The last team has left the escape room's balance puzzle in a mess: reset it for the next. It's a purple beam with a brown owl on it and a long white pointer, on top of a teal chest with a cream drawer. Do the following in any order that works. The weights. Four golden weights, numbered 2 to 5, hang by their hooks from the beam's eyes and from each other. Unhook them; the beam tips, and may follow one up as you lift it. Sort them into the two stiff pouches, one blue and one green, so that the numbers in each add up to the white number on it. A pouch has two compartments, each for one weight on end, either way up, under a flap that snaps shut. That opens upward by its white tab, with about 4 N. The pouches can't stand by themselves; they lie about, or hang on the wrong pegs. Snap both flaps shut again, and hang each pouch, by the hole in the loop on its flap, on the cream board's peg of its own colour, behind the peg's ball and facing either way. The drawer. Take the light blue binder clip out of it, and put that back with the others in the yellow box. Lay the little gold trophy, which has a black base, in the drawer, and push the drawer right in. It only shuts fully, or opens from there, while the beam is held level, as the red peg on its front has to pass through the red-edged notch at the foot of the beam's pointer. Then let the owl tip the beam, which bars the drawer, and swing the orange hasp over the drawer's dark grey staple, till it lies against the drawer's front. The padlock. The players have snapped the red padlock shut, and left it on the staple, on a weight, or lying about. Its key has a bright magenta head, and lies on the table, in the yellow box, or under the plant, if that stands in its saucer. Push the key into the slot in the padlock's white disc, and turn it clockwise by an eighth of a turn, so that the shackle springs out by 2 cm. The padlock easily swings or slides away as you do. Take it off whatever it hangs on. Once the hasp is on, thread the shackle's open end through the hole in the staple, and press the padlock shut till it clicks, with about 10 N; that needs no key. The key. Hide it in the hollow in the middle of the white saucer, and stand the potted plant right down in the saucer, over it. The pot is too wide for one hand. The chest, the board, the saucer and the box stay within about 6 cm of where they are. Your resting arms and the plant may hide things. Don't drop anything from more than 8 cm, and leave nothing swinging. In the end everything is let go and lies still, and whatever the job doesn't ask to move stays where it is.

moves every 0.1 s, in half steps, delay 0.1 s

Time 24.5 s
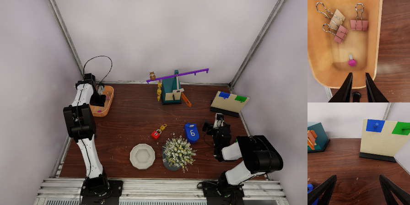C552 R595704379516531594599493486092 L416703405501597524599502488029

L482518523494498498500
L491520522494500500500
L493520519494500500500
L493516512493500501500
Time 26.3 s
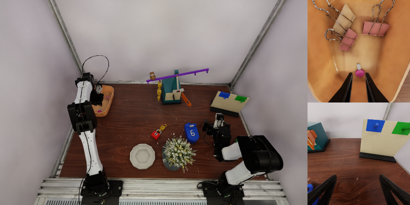C552 R595704379516531594599493486092 L410710411500599515600501491029

hold
L498516499497490501500
L499530497496484500500
L500532496496482500500
L503540493494482500500
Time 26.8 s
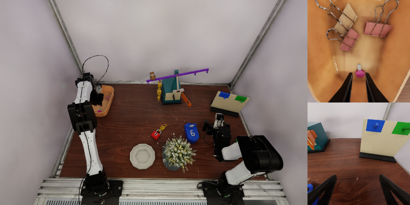C552 R595704379516531594599493486092 L410712411499599515600502496029

L503538493494482500500
L504534495494484500500
L505532493496484499500
L507528494496488499500
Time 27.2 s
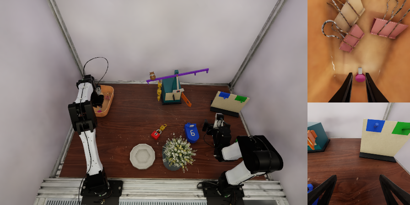C552 R595704379516531594599493486092 L409716411498599513600502503029

L507526494496492499500
L506520500
L507522499
L508522497
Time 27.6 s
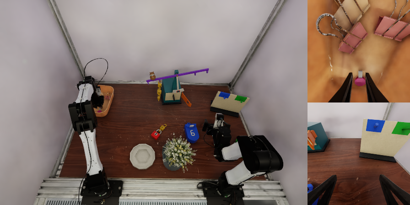C552 R595704379516531594599493486092 L409718411498599513600501506029

L509520495
L509516495
L509514495
L509512495
